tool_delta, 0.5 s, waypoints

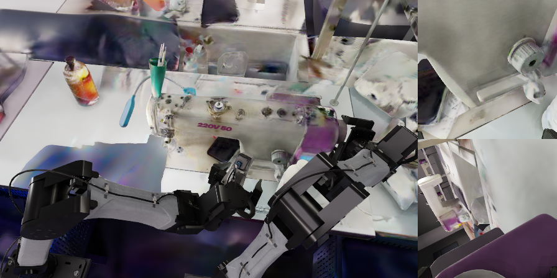R 364 662 489, -13 45 88, -21 86 -47, 92. L 92 689 371, 51 36 78, 84 1 -55, 91. Camera 809, 0 82 58, 100 0 0

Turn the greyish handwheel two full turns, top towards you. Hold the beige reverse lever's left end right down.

R498490493455507497499 L500500500500500500501
